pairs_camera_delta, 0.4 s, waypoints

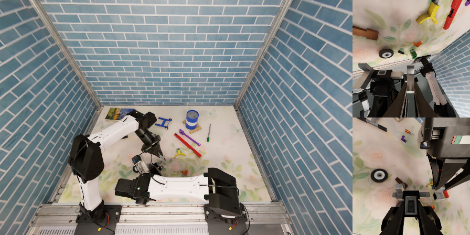R -119 253 655, -3 -11 99, 83 -56 -4, 25. L -83 193 683, 55 80 23, 83 -55 -7, 14. Camera 801, 1 -64 -77

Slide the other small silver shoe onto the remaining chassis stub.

R: position x=+0 y=-1 z=+0 rotation rx=+0.2 ry=+0.0 rz=+0.3 grip=-25 | L: position x=-1 y=+1 z=+4 rotation rx=-1.2 ry=-0.2 rz=+0.4 grip=-14
